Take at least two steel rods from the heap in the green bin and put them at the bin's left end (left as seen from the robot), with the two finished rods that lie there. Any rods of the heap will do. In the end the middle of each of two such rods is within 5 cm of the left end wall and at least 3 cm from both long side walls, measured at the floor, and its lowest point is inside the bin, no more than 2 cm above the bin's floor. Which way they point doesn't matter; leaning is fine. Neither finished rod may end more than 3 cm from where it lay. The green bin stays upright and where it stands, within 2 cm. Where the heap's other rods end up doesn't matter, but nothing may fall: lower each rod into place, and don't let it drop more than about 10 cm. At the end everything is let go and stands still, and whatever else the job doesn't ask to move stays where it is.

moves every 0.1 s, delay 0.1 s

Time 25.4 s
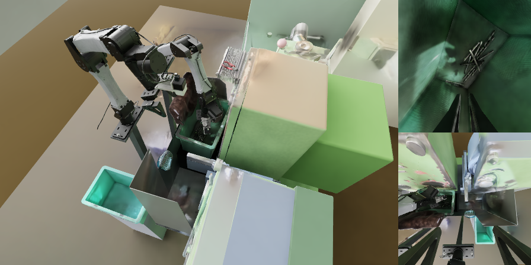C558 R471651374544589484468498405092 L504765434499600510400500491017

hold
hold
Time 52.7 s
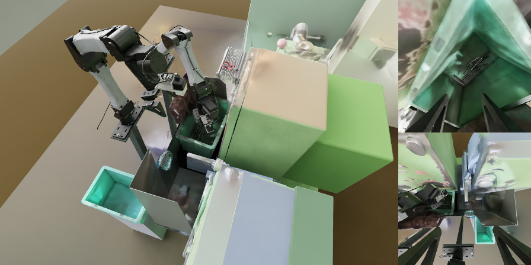C558 R471651374544589484468498405092 L504746422512599505405513470059

L500503502
L500503502
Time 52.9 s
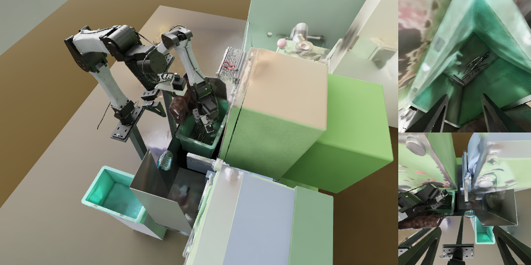C558 R471651374544589484468498405092 L504746422512599505405513470059

L500503501
L500503501
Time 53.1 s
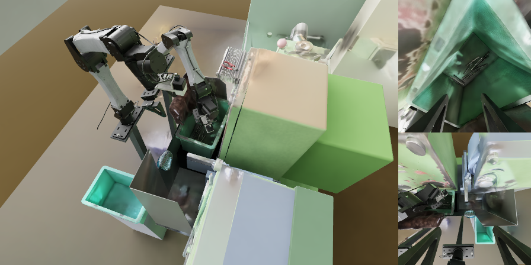C558 R471651374544589484468498405092 L504746422512599505405513470059

L500503501
L500503502
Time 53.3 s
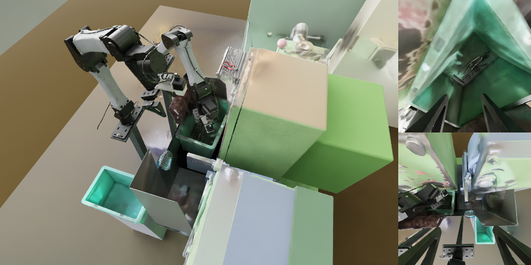C558 R471651374544589484468498405092 L504746422512599505405513470059

L500503501
L500503501
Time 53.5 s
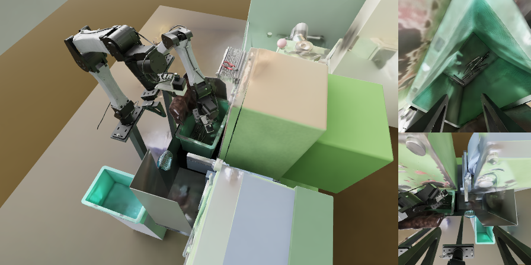C558 R471651374544589484468498405092 L504746422512599505405513470059

L500503501
L500503501
L500503501
L500503501
L500503501
L500502501
done
